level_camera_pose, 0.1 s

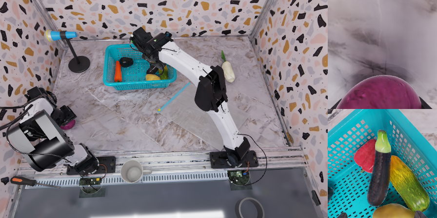R -29 683 632, 8 80 60, 85 25 -46, 60. L -445 812 364, -9 98 18, 73 -6 68, 67. Camera 842, 0 88 47, 100 0 0
R493671408508580560585525454060 L389703341491598518573494568067

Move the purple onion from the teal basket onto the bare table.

R493671408508580560585525454059 L387703343487597522573495568057
